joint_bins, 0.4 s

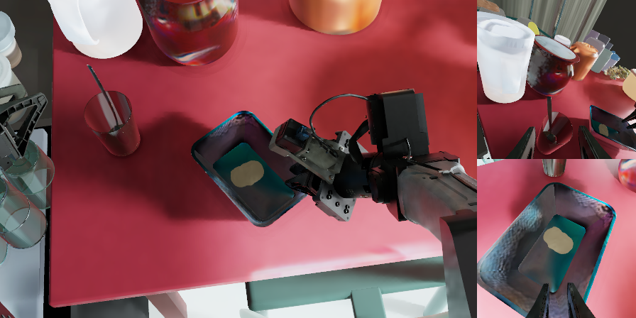R joints 2 97 44 -6 -42 -50, 346 -59 59, 36 68 -64, 89 -46 1, 20. L joints 33 107 69 -3 73 20, 443 269 197, 70 -69 -19, -62 -71 33, 45. Camera -4 -4 866, 43 2 -90, -11 -99 -8

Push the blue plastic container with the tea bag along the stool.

127 127 129 126 127 128 55 128 128 128 128 128 128 124
